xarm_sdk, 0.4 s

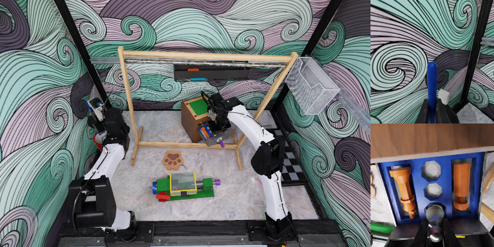R 431 -94 162, 20 6 -98, 34 -94 1, 16. L 400 466 344, 56 83 1, 83 -56 0, 9. Camera -128 68 888, 65 0 -76, -1 -100 0
right.set_servo_cartesian([430.8, -94.0, 161.9, 179.4, -12.4, 20.0])
right.set_gripper_position(149)
left.set_servo_cartesian([400.3, 465.7, 344.3, -4.1, -89.2, -120.1])
left.set_gripper_position(79)

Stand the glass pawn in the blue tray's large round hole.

right.set_servo_cartesian([430.6, -95.5, 167.7, 179.8, -14.9, 19.9])
right.set_gripper_position(107)
left.set_servo_cartesian([400.2, 465.8, 344.6, -1.5, -89.2, -122.6])
left.set_gripper_position(0)
